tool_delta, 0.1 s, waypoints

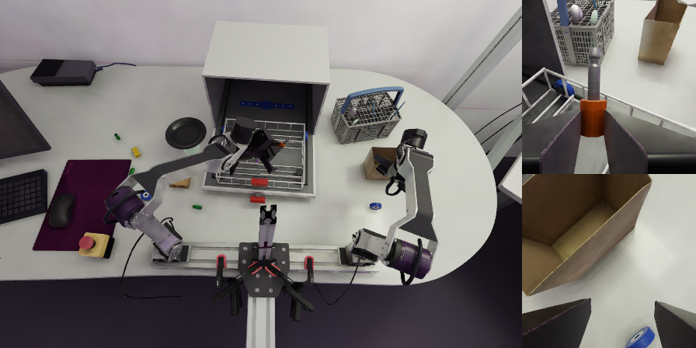R 432 777 407, 28 92 27, 68 1 -74, 44. L 64 721 495, 72 52 45, 46 13 -88, 17. Camera 920, 1 88 48, 100 -1 0

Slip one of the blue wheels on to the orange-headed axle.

R471514511510501475519 L500500500500499500483
